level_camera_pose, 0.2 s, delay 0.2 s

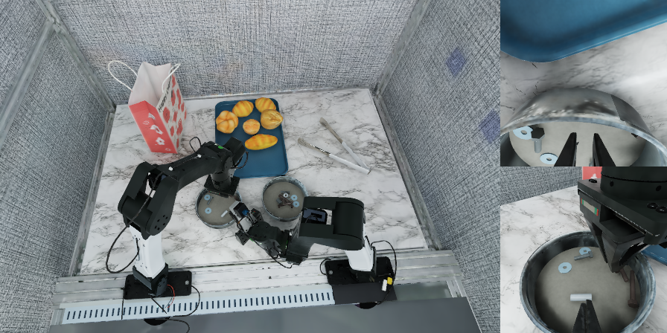R -78 884 330, -72 29 63, 66 3 75, 0. L -110 902 412, -2 100 -2, 96 1 -28, 15. Camera 935, -2 87 50, 100 2 0
R480721333428529563566503575000 L472725353498600498596501472015

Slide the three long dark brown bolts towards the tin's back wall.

R482725332429534562566500575000 L467719347500600502553501415027
